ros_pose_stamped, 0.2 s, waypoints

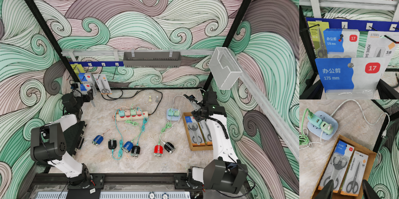R 331 -358 219, 53 -7 -85, 42 -85 33, 46. L 510 386 244, 100 -2 -10, -2 -100 4, 84. Camera -108 -69 883, 64 1 -77, 0 -100 -1
right_pose: {position: {x: 0.3306, y: -0.3583, z: 0.2194}, orientation: {x: 0.926, y: 0.254, z: 0.255, w: 0.109}}
right_gripper: {position: 0.0460}
left_pose: {position: {x: 0.5101, y: 0.3860, z: 0.2437}, orientation: {x: 0.740, y: 0.009, z: 0.672, w: 0.021}}
left_gripper: {position: 0.0839}

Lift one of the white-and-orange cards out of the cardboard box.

right_pose: {position: {x: 0.3114, y: -0.3845, z: 0.1895}, orientation: {x: 0.971, y: 0.167, z: 0.164, w: 0.050}}
right_gripper: {position: 0.0461}
left_pose: {position: {x: 0.5164, y: 0.3903, z: 0.2618}, orientation: {x: 0.717, y: -0.006, z: 0.696, w: 0.011}}
left_gripper: {position: 0.0786}
